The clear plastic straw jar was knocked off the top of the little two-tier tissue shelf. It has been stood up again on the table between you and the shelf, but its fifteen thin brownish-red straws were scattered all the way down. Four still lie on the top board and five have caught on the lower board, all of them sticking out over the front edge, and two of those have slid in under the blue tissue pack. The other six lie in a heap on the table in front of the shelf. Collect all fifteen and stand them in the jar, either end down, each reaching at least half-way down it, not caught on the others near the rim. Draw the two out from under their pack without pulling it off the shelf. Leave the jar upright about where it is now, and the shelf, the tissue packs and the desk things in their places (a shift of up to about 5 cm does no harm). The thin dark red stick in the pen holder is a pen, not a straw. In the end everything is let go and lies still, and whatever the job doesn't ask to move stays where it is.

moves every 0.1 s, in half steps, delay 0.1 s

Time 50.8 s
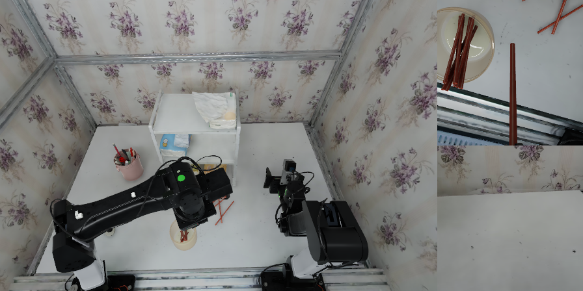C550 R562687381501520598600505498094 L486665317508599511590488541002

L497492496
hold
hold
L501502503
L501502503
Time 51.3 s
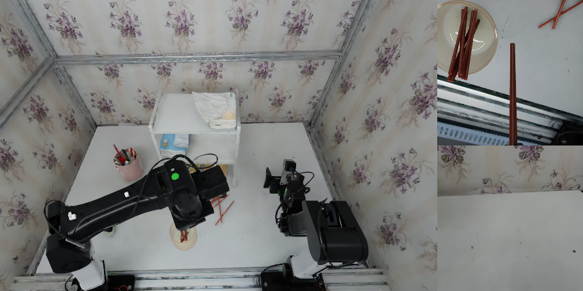C550 R562687381501520598600505498094 L486663317510599510590487543002

L501504503
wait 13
L483502480504500502498
L464504460506498501498
L454516453504502497498
L458516455501506489498
L468544493495504488498
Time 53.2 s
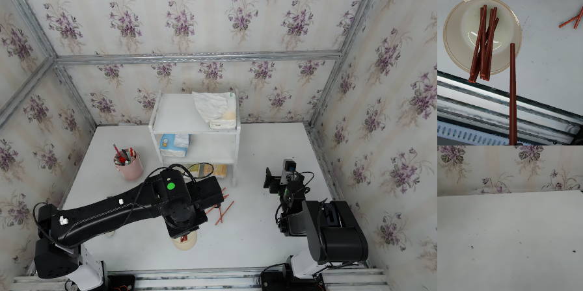C550 R562687381501520598600505498094 L478668311507599510590490542002

L479576521488500492498
L489584535486500493498
L497576534486502493498
L506554523489504490498
L505544516490504493498
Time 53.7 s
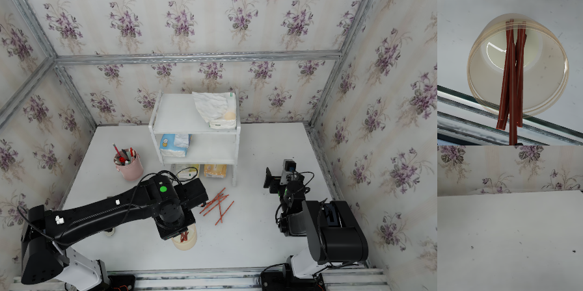C550 R562687381501520598600505498094 L471683316506600503588493547002

L508528506493506496498
L509514500495506497498
L511504496497506496498
L507500495497504496498
L505500494
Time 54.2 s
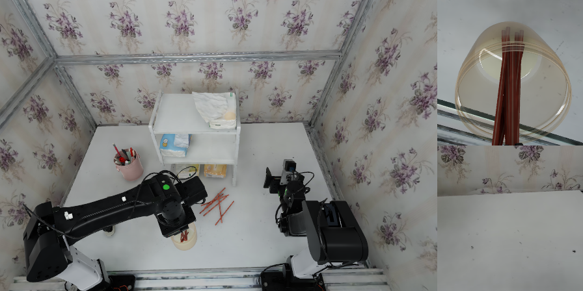C550 R562687381501520598600505498094 L472686318507600501588493546002

L504500493
L503500495
L502500496
hold
hold
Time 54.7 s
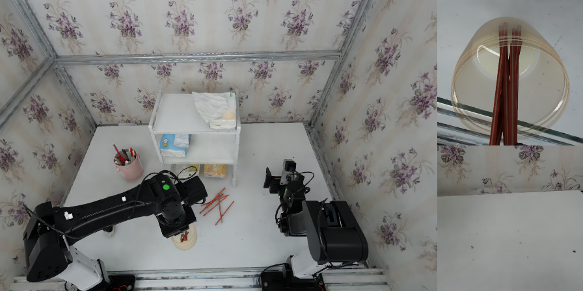C550 R562687381501520598600505498094 L472686317508600500589493545002

hold
L496484500501506503526
L491468500502512505526
L505454513511530501518
L521446530520544496500
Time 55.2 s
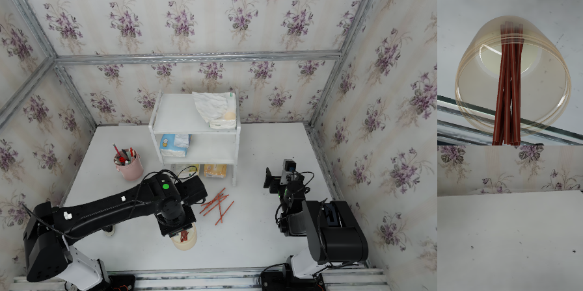C550 R562687381501520598600505498094 L473682318509600501592491538027

L533466552527564495500
L538486563533576496500
L545506576538584499500
L555514587542588496500
L558520595545590495500
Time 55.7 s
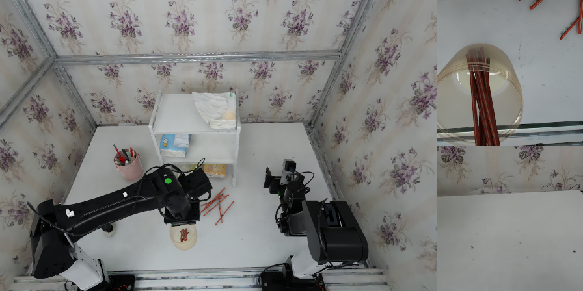C550 R562687381501520598600505498094 L479682326513599509599487496027

L561524599546590493500
L557532593545590495500
L553540586544586497500
L546540578538576499500
L541536571535568497500
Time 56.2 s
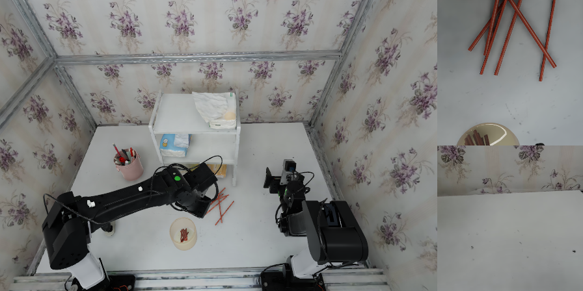C550 R562687381501520598600505498094 L486691340522596519583492445027

L533524561527550495500
L525518548521538495500
L522506533516524495500
L518500522512514495500
L514496516507506495500
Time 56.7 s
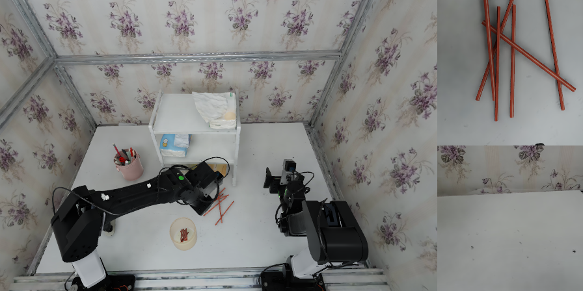C550 R562687381501520598600505498094 L488696347526594523569499427027

L514496513504502495500
L512496512504502495500
L512496512504500495500
L510494512503500495500
L509494509
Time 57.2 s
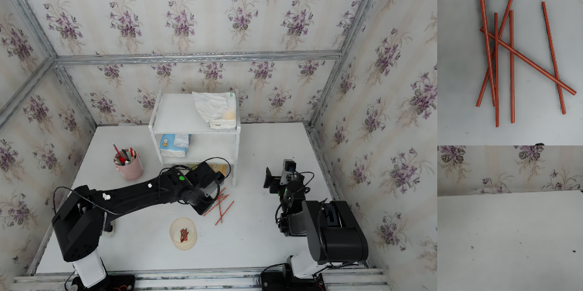C550 R562687381501520598600505498094 L489696347527593524568499426027

L505496507
L505494504
L505494504
L504494502
L504494502
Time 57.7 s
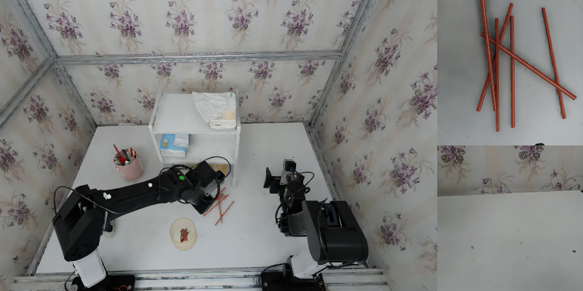C550 R562687381501520598600505498094 L490696348528593524568499426027

hold
hold
hold
hold
hold
L502528514504500495489
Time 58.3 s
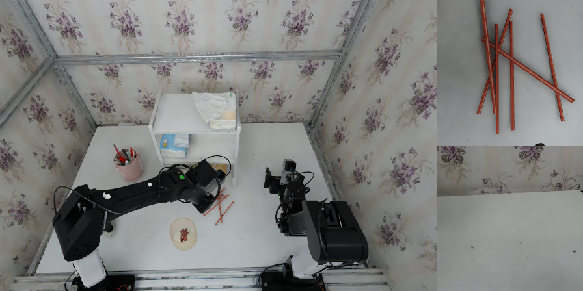C550 R562687381501520598600505498094 L490695349528593524568498426027

L505554531510500489489
L496586531508500493493
L485604522503500499500
L489586508500500500500
L494566499500502500500
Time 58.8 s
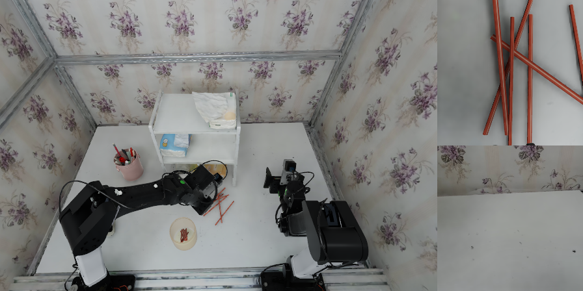C550 R562687381501520598600505498094 L488711352528593525569499427016

L500534500
L500518500
L499510497
L495510496
L492512494
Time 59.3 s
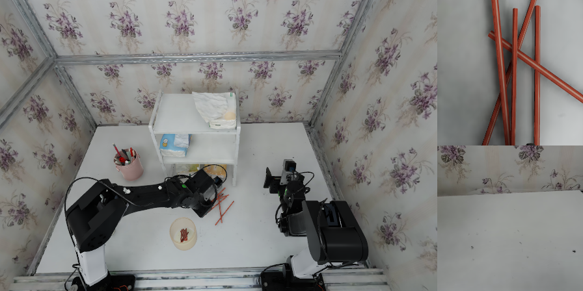C550 R562687381501520598600505498094 L489713353530592526568498427016

L493512492
L492510494
L495506496
hold
hold
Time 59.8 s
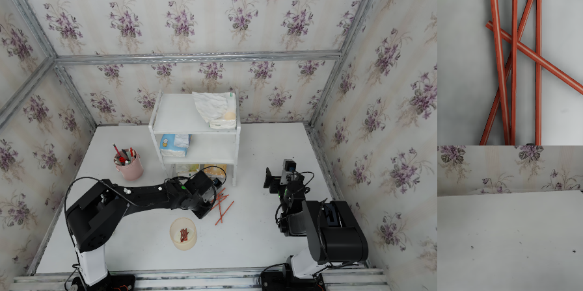C550 R562687381501520598600505498094 L488714352529592525568499427016

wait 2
L503506504
L504516506
L506524510
L506530510
L505522507
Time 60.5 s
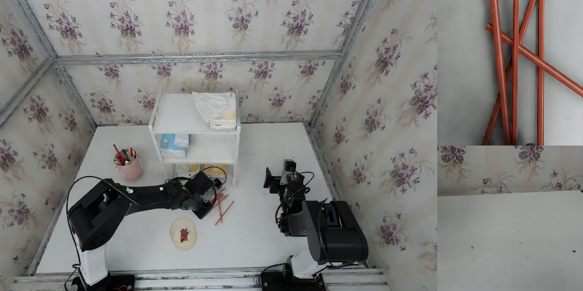C550 R562687381501520598600505498094 L488717353529592525568499427016

L506510505
L500500500
hold
hold
hold
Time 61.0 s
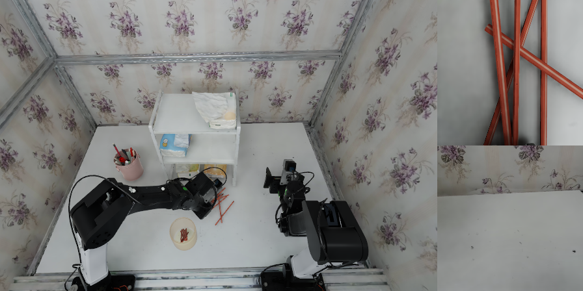C550 R562687381501520598600505498094 L488717353530592526568499427016

L498500499499500502489
L498500499499500502489
hold
hold
hold
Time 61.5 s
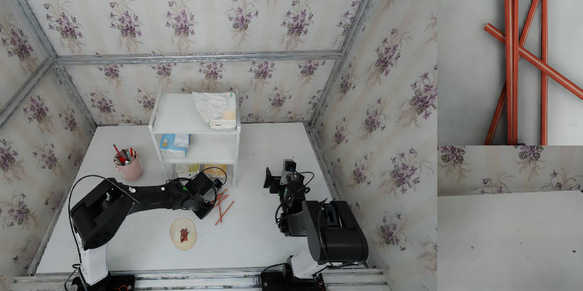C550 R562687381501520598600505498094 L488717353529592526568499427005

hold
L471490472486500515506
L445478448472500529500
L451436449464496533500
L468396457461492530500
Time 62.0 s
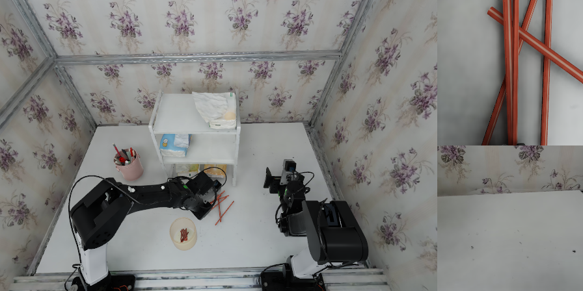C550 R562687381501520598600505498094 L484715349520596517568499427004

L488370465459478515500
L493370461457462506500
L469400427447446503500
L453420401439436501500
L444428383436432498500
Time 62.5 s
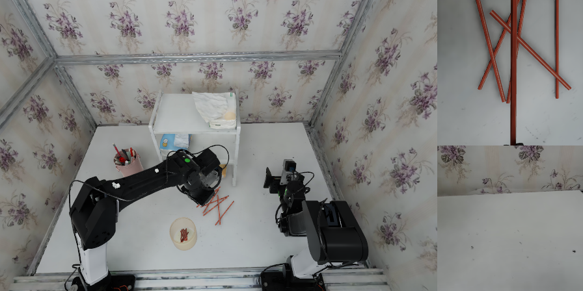C550 R562687381501520598600505498094 L485693344518598499581485443003

L449410381440428491500
L455404384444428488500
L456408385445428489500
L460424396449436490500
L462436405453444492500
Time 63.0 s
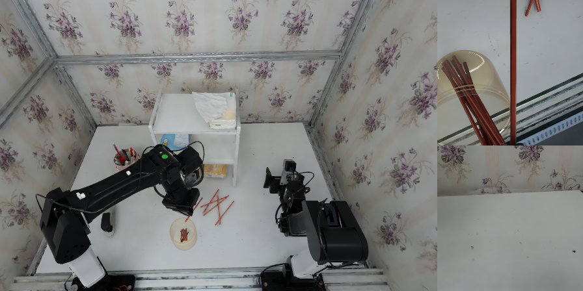C550 R562687381501520598600505498094 L477676325530593479593467486003

L469450427462456495500
L476460444471466495500
L486476464481478497500
L491486478487486500500
L495492487491492500500
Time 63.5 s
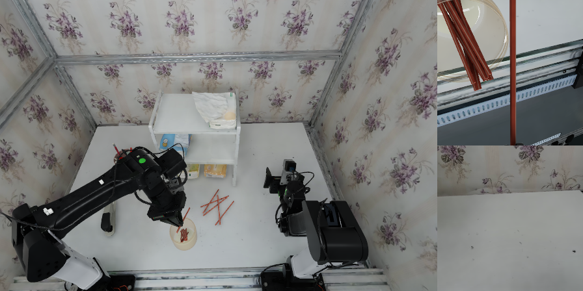C550 R562687381501520598600505498094 L473670316538588472593463508003

L495494488493494501500
L495494491496494500500
L495494491496494500500
L495494491
L496494494
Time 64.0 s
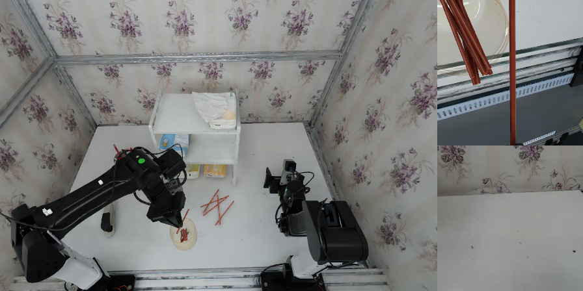C550 R562687381501520598600505498094 L473670315538588471592463511003

L497496496
hold
hold
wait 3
L506490487483486498500
L510478476463472498500
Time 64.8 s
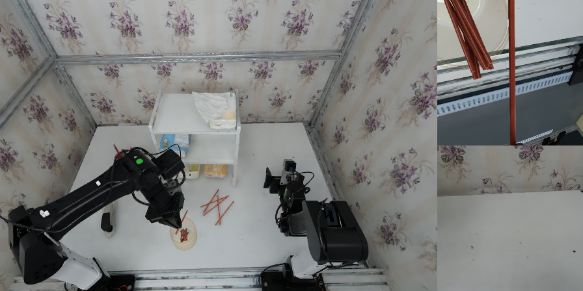C550 R562687381501520598600505498094 L472669314539587470592463513003

L511472472451460496500
L512468475445456495500
L513474482446456491500
L511482487447460490500
L502512496453468490500
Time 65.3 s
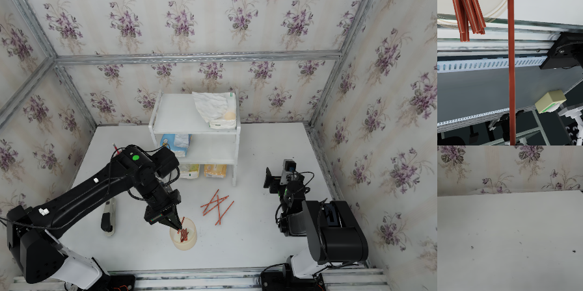C550 R562687381501520598600505498094 L473665311553573457582471550003

L496534507461476490500
L496564522469484491500
L498584537474490494500
L502588541478496496500
L503582539483500494500
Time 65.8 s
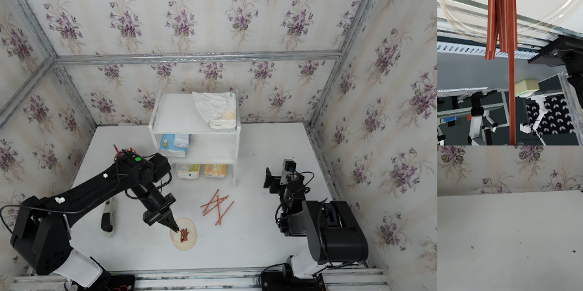C550 R562687381501520598600505498094 L470677315558564449575483565003

L504560529489502495500
L503546521492502494500
L504528511494504495500
L504516506495504496500
L504510502
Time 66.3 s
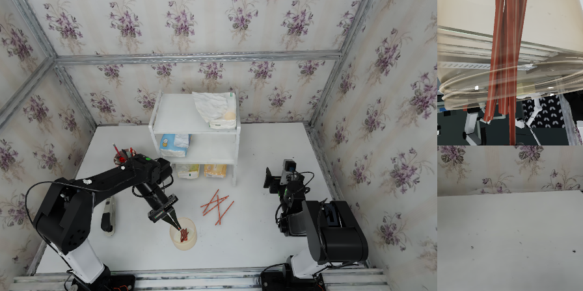C550 R562687381501520598600505498094 L470685319559560446574486565003

L504506500
L504506500
L504506500
L504504500
hold
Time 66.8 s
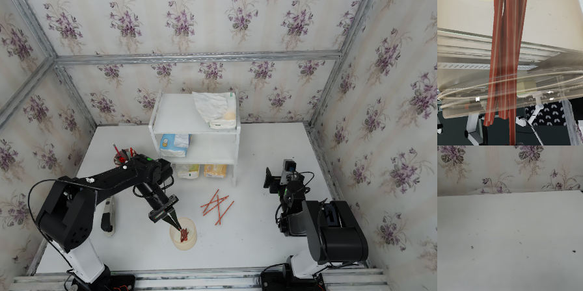C550 R562687381501520598600505498094 L470686319559559445575486565003

hold
hold
hold
L496484500503502504514
L490470497503504508510
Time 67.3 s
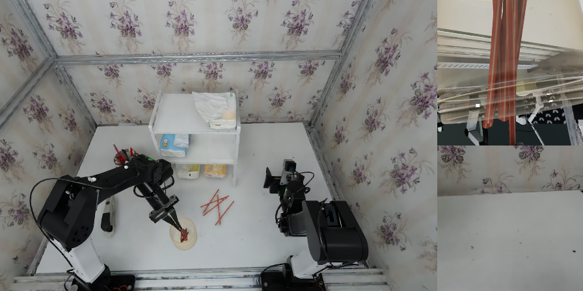C550 R562687381501520598600505498094 L470686319559559445575485565008

L492466512520514510505
L491470522538522514500
L500486545559534516500
L511500559573544518500
L521518575582548518500
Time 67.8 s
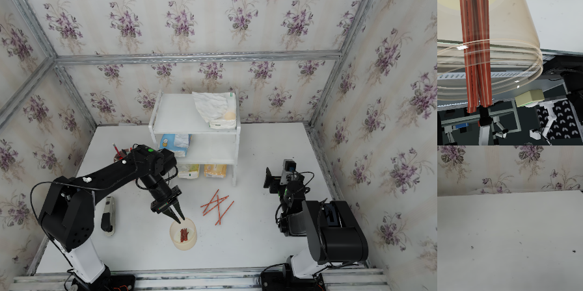C550 R562687381501520598600505498094 L473680327549575455585472546013

L527536591587550518500
L529556599588548521500
L531562604592548521500
L537560605596548518500
L541556607599548515500
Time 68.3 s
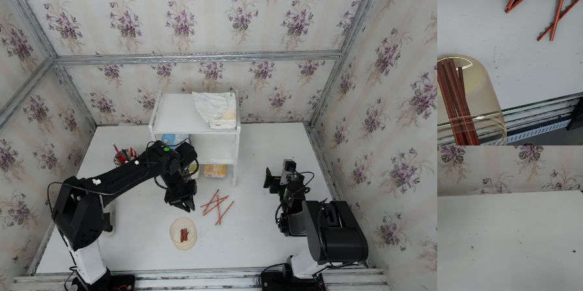C550 R562687381501520598600505498094 L480688338532593480595468506013

L542558601597546516500
L541562594594546517500
L538560581588542516500
L535556573581538516500
L528552561568530511500
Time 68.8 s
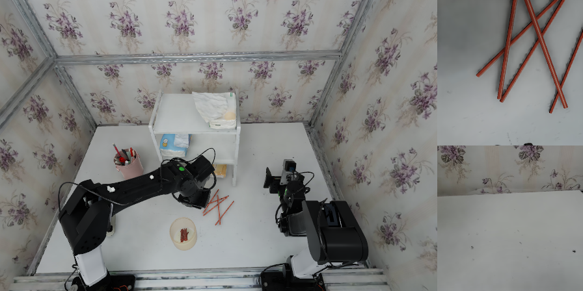C550 R562687381501520598600505498094 L486701346522596514592484464013

L523548554556522508500
L518544549540512504500
L514542545530506502500
L515532538523502498500
L511526532521500499500
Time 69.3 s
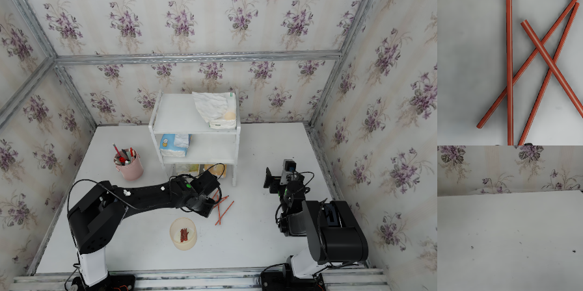C550 R562687381501520598600505498094 L488712350520594527588495452013

L507520526516498499500
L505522522515498501500
L502516519513498500500
L500510518513498500500
L503500517513498500500
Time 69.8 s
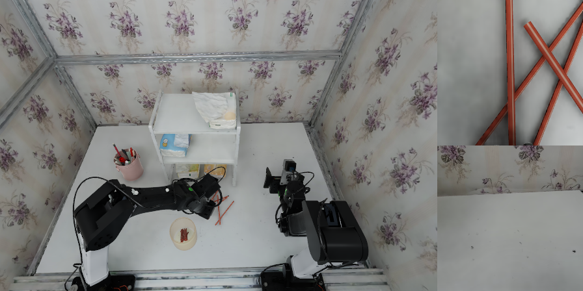C550 R562687381501520598600505498094 L488717351520594528587496451013

L502498519513496500500
L503498517513496500500
L503498517513496500500
L502498514512498499500
L499500511507498499500
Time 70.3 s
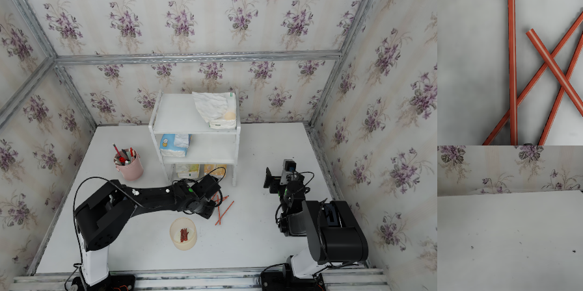C550 R562687381501520598600505498094 L488716352520593532587498452013

L501498507
L502496505
L501498503
hold
hold
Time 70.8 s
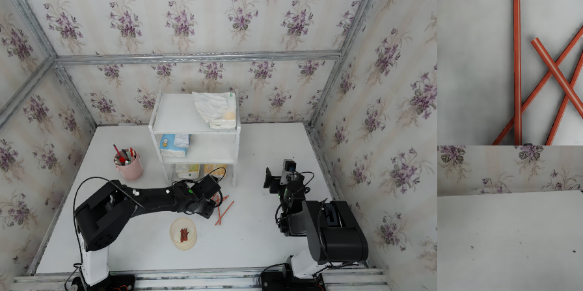C550 R562687381501520598600505498094 L488716353520592534588499452013

L500500500500500500492
L500500500500500500492
hold
hold
hold
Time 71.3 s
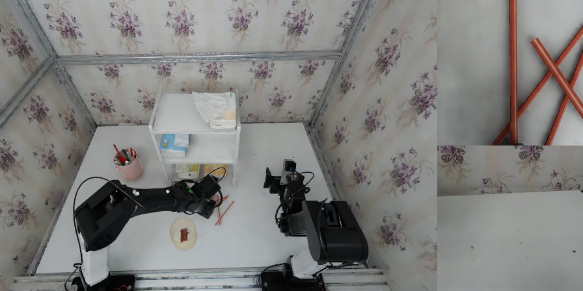C550 R562687381501520598600505498094 L488716353520592534588499452003

hold
L474486472485500513500
L448474443469500527500
L458430444456496525500
L481386453451490518500
L495362451449476499500
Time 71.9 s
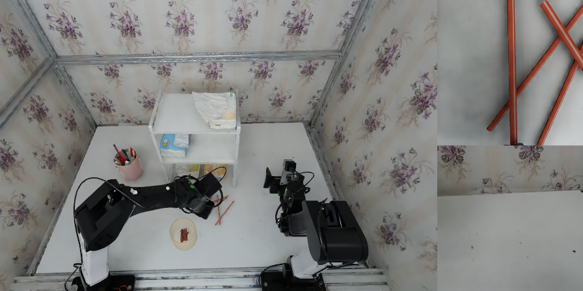C550 R562687381501520598600505498094 L488704350513597521588498453003

L489368437446464491500
L454404395436452491500
L438408367432444489500
L439398356435440483500
L442392355439440479500
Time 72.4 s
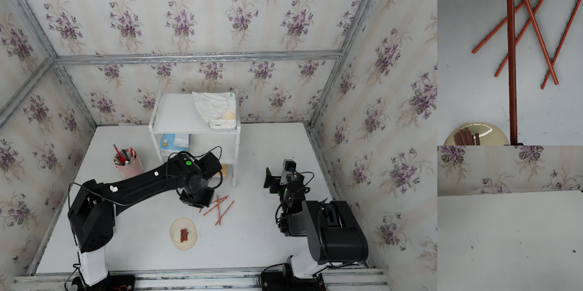C550 R562687381501520598600505498094 L485687337519598498596481478003

L445406366444444482500
L448422379448450483500
L460440405457462488500
L466454425467470490500
L477470451476480495500
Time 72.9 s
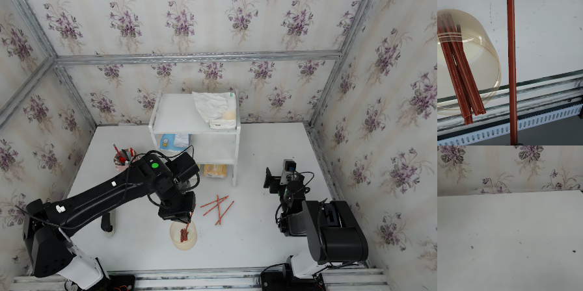C550 R562687381501520598600505498094 L477673319533593483594468509003

L484482465481488497500
L489488477487492498500
L489490481489494499500
L489490481491496500500
L489490481492496498500
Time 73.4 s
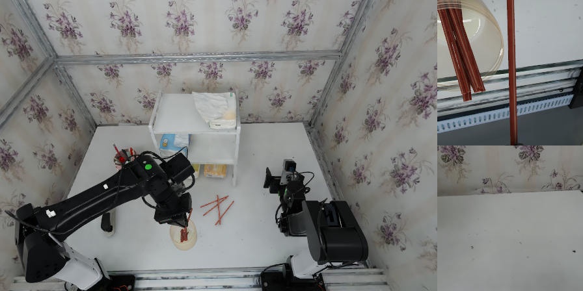C550 R562687381501520598600505498094 L476672317534592480594468514003

L490492484494498499500
L492492489
L495496496
hold
hold
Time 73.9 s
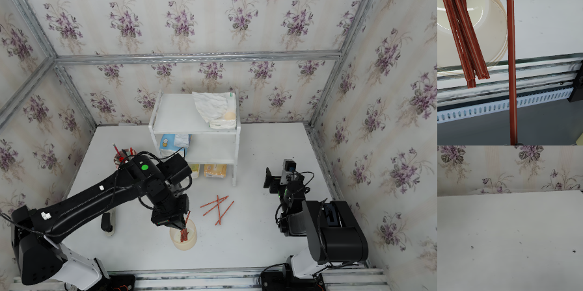C550 R562687381501520598600505498094 L475671314535591478594469516003

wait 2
L504488487480488495500
L507476472461478490500
L505468471447468485500
L506464474442464482500
L503472481444464482500
